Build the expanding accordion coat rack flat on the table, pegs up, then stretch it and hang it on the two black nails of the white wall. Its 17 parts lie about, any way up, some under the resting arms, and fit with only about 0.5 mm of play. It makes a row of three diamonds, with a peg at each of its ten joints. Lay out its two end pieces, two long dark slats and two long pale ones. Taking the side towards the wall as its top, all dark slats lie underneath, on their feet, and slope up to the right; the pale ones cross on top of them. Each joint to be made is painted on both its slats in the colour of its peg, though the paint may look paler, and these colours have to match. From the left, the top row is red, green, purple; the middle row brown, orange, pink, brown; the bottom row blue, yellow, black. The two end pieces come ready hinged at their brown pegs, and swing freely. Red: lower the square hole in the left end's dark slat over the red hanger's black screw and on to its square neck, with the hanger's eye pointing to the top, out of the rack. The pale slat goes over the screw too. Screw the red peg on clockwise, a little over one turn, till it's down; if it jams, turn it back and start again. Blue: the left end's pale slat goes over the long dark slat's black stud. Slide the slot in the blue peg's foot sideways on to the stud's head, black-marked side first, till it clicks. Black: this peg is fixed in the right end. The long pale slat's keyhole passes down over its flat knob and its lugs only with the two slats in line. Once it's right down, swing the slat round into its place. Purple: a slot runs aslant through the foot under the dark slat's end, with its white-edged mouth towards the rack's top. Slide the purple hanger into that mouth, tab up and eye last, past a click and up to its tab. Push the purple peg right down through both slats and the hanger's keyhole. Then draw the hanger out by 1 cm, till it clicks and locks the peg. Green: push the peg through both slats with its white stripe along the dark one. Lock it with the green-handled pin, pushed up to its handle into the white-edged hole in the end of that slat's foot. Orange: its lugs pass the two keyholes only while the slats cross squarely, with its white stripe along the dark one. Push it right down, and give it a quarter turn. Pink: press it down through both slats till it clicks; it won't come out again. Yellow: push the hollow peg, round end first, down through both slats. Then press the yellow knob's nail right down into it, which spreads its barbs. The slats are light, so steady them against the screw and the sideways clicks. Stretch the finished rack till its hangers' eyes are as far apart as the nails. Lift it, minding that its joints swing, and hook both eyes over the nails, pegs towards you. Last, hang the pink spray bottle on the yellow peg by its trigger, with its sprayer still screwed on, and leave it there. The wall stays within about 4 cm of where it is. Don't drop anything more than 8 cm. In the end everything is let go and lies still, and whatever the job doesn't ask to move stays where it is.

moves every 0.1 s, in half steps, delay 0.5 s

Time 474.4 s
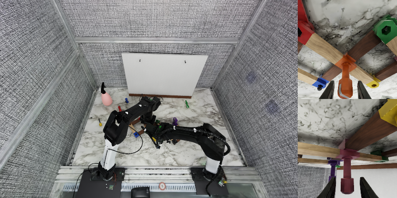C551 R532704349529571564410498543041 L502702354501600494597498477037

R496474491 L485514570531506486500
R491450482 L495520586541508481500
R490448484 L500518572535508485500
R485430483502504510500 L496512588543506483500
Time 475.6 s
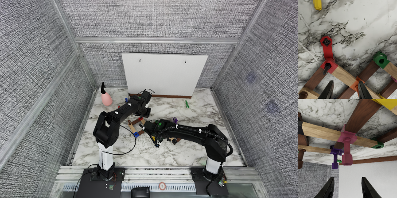C551 R531692347530571563412494548043 L496700374519595525595488472039

R511494520505526536500 L491498595552500493500
R508494523506528540500 L492502605556500494500
R503494520505522534500 L491508585547500496500
R504494524507524537500 L486516592549498498500
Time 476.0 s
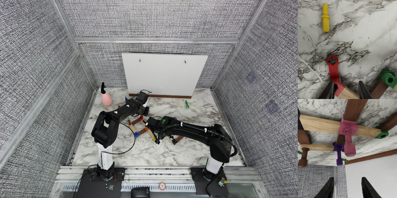C551 R536690351531573561420485559043 L495704384524588541594488469039

R505496526508526541500 L487520600553498499500
R501494520507522535500 L488518584545498499500
R503490528509524537500 L490512558531498500500
R502490531510526541500 L495494536523498500500
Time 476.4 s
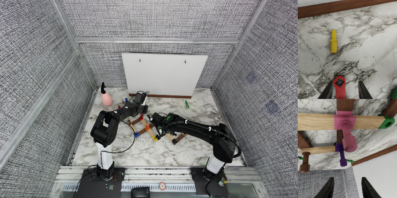C551 R542689355531576558432475569043 L493705394528577557594491467039

R509492535512532546500 L499490527518498499500
R514492540514536548500 L497498521513498501500
R511490543515536550500 L496504517511498501500
R507490544515536552500 L495506514509498502500
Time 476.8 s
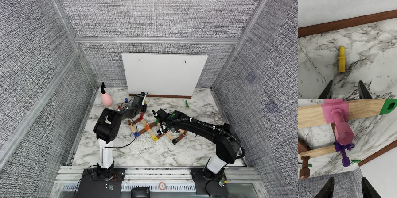C551 R546690358530578556443468576043 L492709403528568568594494467039

R506488546517534551500 L496510509
R506486546520534553500 L495508505
R504484548520534553500 L497502503
R505484550520534553500
